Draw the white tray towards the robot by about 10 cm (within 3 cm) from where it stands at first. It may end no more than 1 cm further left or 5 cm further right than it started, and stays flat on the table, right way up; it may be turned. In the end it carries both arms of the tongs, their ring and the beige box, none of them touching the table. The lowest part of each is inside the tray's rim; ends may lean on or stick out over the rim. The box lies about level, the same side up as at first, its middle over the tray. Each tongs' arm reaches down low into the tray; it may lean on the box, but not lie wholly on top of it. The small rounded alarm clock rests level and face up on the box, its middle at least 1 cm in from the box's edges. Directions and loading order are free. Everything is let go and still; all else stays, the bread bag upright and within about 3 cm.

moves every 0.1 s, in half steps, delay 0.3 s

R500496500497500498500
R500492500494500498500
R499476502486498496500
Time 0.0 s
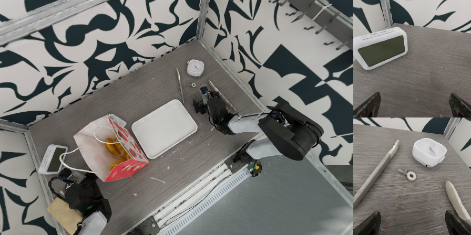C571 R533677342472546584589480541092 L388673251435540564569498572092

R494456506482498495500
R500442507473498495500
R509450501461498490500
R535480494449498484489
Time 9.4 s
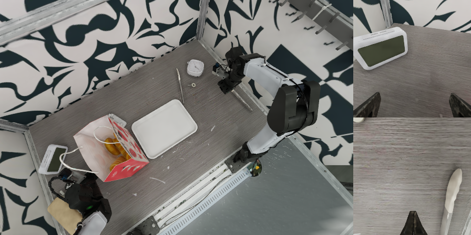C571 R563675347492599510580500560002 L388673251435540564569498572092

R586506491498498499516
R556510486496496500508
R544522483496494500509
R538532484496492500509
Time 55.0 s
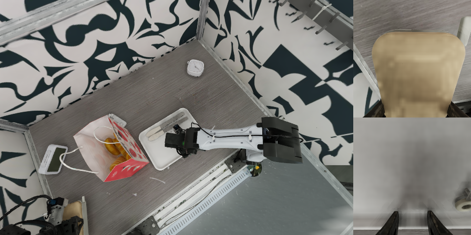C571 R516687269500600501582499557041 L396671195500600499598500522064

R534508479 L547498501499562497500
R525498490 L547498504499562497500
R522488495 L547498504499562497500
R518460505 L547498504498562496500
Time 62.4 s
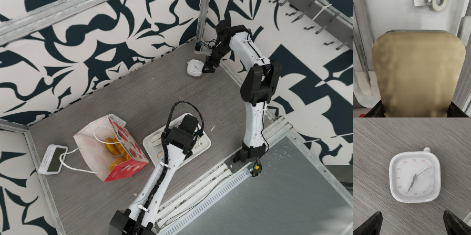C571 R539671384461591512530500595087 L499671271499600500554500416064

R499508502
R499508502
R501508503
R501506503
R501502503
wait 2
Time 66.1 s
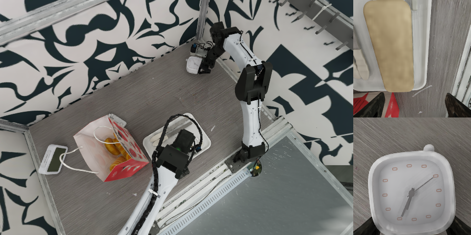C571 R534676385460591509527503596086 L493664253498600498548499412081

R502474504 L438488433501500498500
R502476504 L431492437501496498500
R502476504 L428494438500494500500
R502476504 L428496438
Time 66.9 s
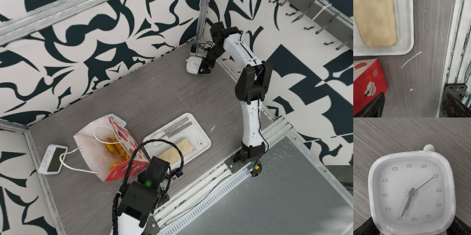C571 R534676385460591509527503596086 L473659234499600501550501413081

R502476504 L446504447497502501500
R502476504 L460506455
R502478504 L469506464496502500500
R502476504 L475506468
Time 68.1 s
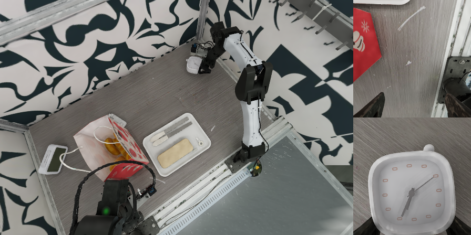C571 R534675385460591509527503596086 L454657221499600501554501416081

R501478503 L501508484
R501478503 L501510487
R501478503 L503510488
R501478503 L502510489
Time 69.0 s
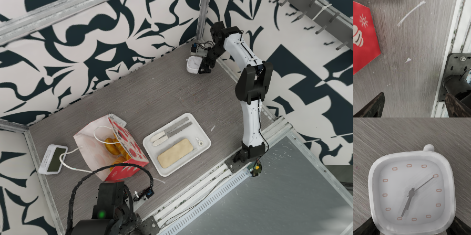C571 R535674385460591510527502596086 L452657220499600501554502416081

R499490502 L502504494
R499490502
R499492502
R500492500
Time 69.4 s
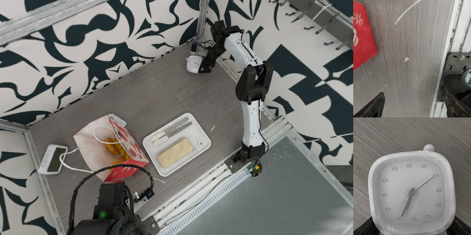C571 R535674385460591510527501596086 L452658218499600500554501416081

R499494502
R500494500
R500494500
R500494500
R500494500
R500494500
R500494500
R500494500
R500496500
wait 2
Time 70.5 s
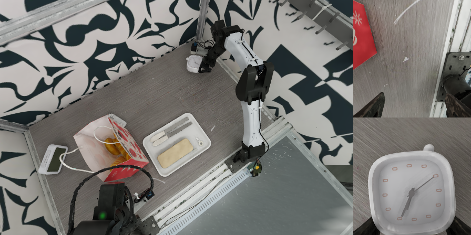C571 R535673386460591511527501596086 L453658218499600500554500416081

R500504500
R500506500
R496502491
R496500481
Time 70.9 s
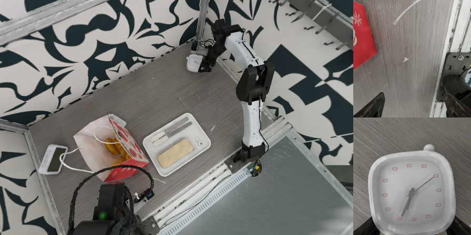C571 R535672386460591511527500596086 L453658218499600500554500416081

R487494454
R480488435
R472482425
R464480425505500503490
R464484430505500503490
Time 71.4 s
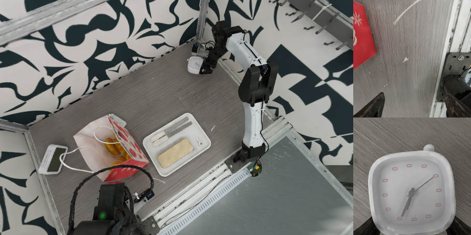C571 R536671379461592509528502596086 L453658218499600500554500416081

R467492432
R470500431
R471502427
R478506453
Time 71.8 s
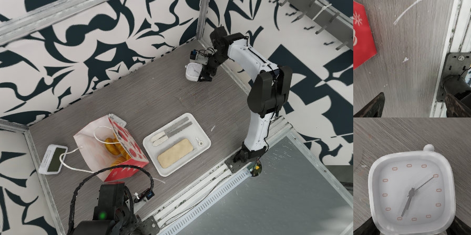C571 R531666364460591510526501597086 L453658218499600500554500416081

R478506453
R475508449502506501490
R475512427
R477510447
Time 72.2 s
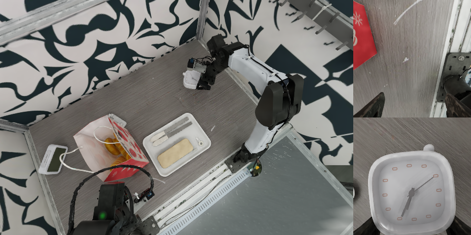C571 R528663353460591511525500597086 L453658218499600500554501416081

R474508451
R475514449
R477520428
R477516447
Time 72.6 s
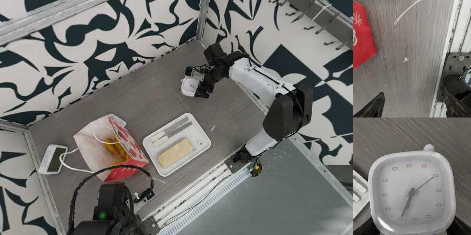C571 R525662342460591511525499597086 L453658218499600500554501416081

R475512449
R475514449502506501490
R477520431498506499490
R478516448
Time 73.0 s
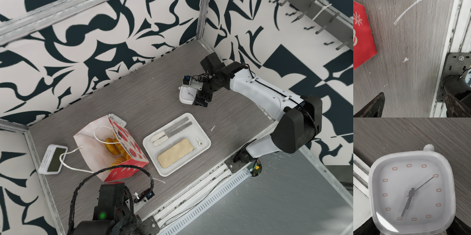C571 R522662331460591511525499597086 L453658218499600500554501416081

R476514452499506502490
R477516447500508500490
R476520430498508499490
R477516450
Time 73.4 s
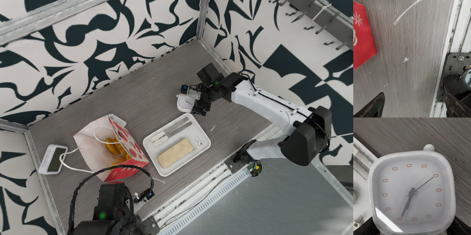C571 R520661320460591511525499597086 L453658218499600500554501416081

R478514456500508500490
R477516450500510500490
R474520429501508498490
R478516448500506500490
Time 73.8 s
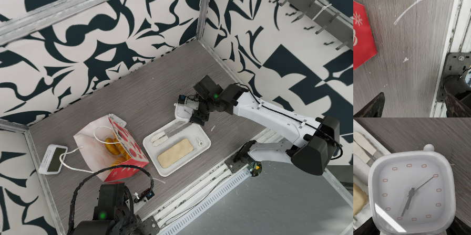C571 R517661309460591511525500597086 L453658218499600500554501416081

R478516456500510500490
R476516452501512498490
R472518432501510498490
R476516452500508500490
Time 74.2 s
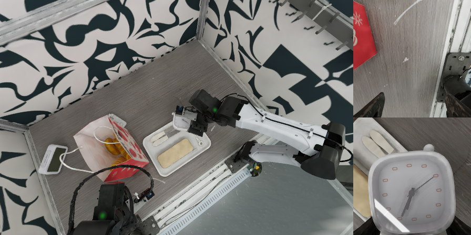C571 R515661298460591510524499597086 L453658218499600500554501416081

R478516456500512500490
R476516452501514498490
R470516431501510498490
R477516450500510500490
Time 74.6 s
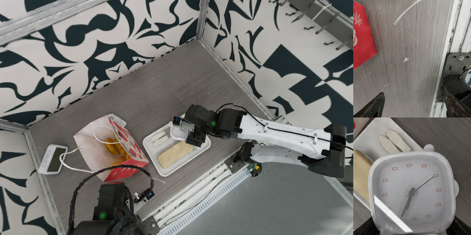C571 R512661287460591510524499597086 L453658218499600500554501416081

R480514457502512501490
R480514461503514499490
R476516452503510499490
R476516459503510499490
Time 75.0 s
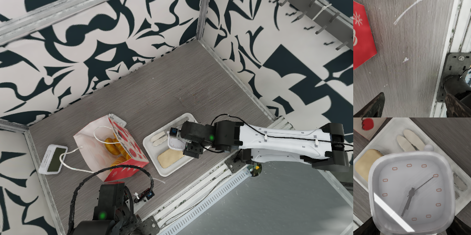C571 R509662276460591509523500597086 L453658218499600500554501416081

R479522473504512498490
R478526482504512498490
R478528486504510498490
R477526488504508500490
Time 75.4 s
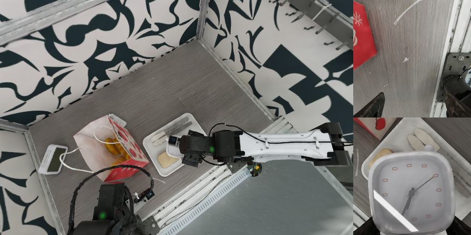C571 R508662267460591509523500597086 L453658218499600500554501416081

R476526489504508500490
R477526492504506500490
R479532499504506500490
R481536500504506500490
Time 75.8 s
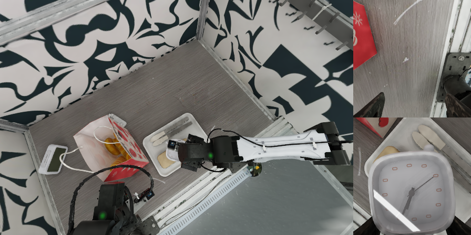C571 R508663264460591510525500597086 L453658218499600500554501416081

R483538501504506500490
R483534501506504499490
R482528503506504499490
R483524504
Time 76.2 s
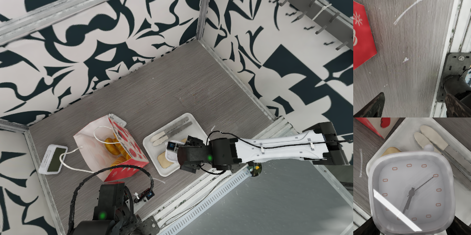C571 R507665263460591510526501597086 L453658218499600500554501416081

R483522504
R483522504
R483522504
R483522504
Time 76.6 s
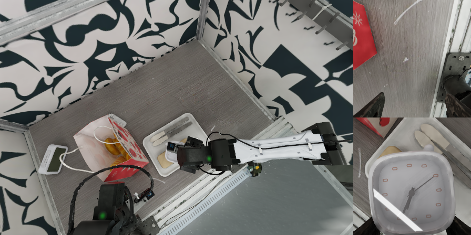C571 R507665263460591510526500597086 L453658218499600500554501416081

R483522504
R489518502
R493510503
R496504502
hold
R500504500
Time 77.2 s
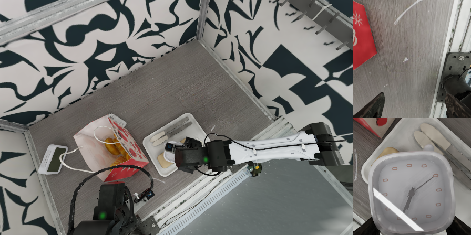C571 R505668263461591512527499596086 L453658218499600500554501416081

R502504501
R502504501
R502506501
R502504501
R502506501
R502506501
R502506501
R502506501
R502506501
R503504499
R503504499
hold
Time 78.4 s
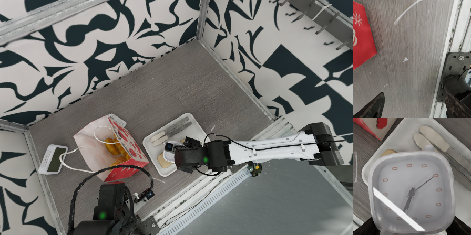C571 R505668263460591513527498596086 L453658218499600500554501416081

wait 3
R502504501
R500506500
R500512500
R499516502
R499516502
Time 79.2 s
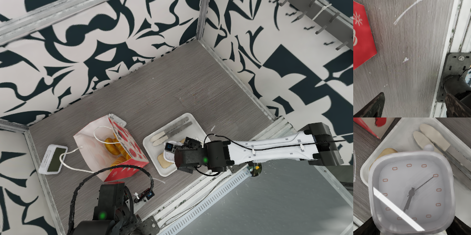C571 R505669263461591513527498596086 L453658218499600500554501416081

R497512501
R496504500499500502514
R496498500499500502506
R497498501499500502505
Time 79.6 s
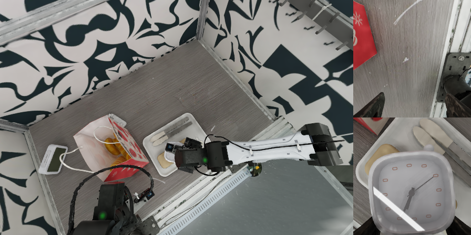C571 R506671263462592513527498596086 L453658218499600500554501416081

hold
hold
R504500500
R510500499
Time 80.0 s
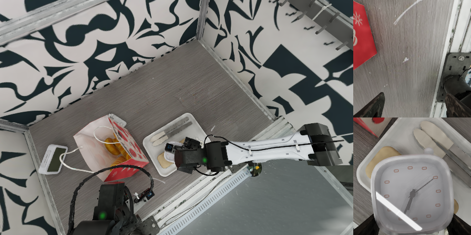C571 R505671263460591513527498596090 L453658218499600500554501416081

R515498498
R530494493
R545488488
R557476489
R564468493
R573456504500502493500
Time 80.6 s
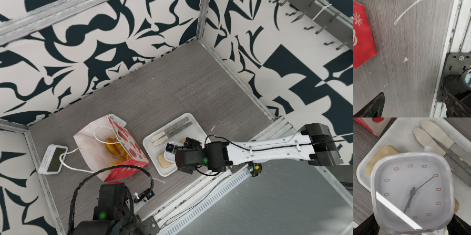C571 R506671262459590512527499596090 L453658218499600500554501416081

R582448509501502491500
R585442511502500489500
R581436511502500489500
R563446509501500491500
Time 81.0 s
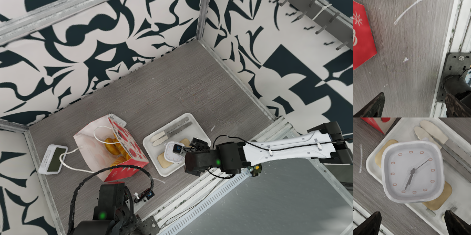C571 R514663261457589512527500596090 L453658218499600500554501416081

R551462506502500489500
R539484506500500488500
R528492504500500488500
R518492502500500493500
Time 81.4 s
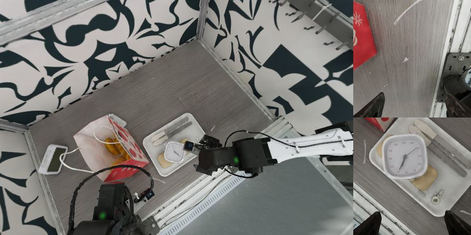C571 R522655262457589512527500596091 L453658218499600500554501416081

R512490500
R509488501
R509488501
R509488501
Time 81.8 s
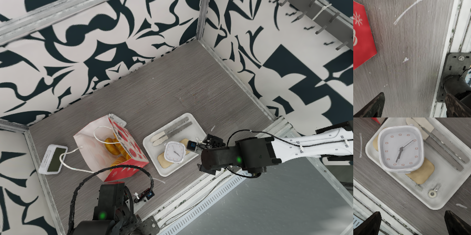C571 R524655263460591513527498596091 L453658218499600500554501416081

R509488501
R506488502
R506488502
R506490502
R507494500
R506494499
R506494499
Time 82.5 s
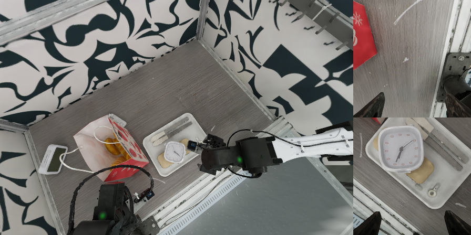C571 R525654263460591513527498596091 L453658218499600500554501416081

R506494499
R504492500
R504494500
R504494500
R506492499
R506494499
R504492500
R504492500
R504492500
R504492500
R504492500
R504492500
R504492500
R504492500
R504494498
R504496498
R503496499
R504496500
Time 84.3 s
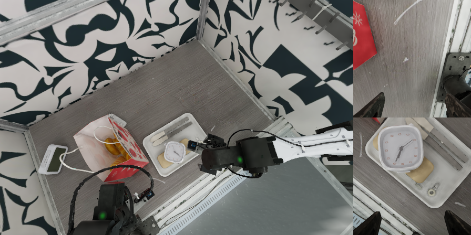C571 R525654263461591513527498596091 L453658218499600500554501416081

R504496500
R503496499
R503496499
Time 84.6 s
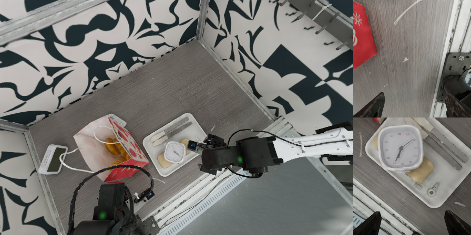C571 R525654263461591513527498596091 L453658218499600500554501416081

done
